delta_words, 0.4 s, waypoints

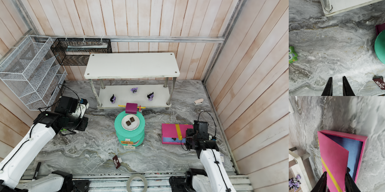R 261 793 356, 3 83 56, -4 56 -83, 30. L -303 696 379, 10 90 43, 97 0 -23, 15. Camera 882, 1 78 63, 100 -1 0

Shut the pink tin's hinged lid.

R left 2 down 9 near 2 tipaway 9 ccw 1 open 1 L right 0 tipaway 0 close 1
